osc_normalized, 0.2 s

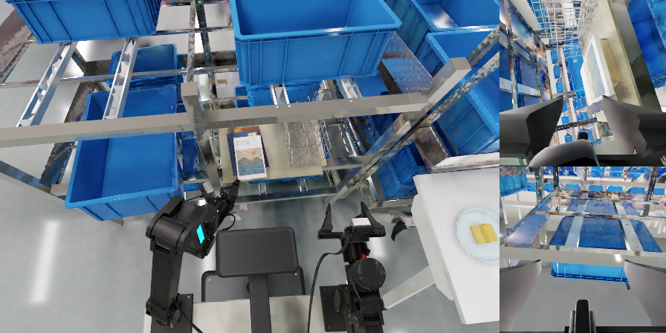R 244 -258 236, 100 -2 -1, 2 100 -4, 87. L 378 46 65, 83 -51 -24, -15 20 -97, 48. Camera 71 20 979, 38 -2 -92, -5 -100 0

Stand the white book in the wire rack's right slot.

[0.000, 0.000, 0.000, 0.000, 0.000, 0.000, -1.00, 0.020, -0.007, -0.080, -0.038, 0.020, -0.006, -0.08]
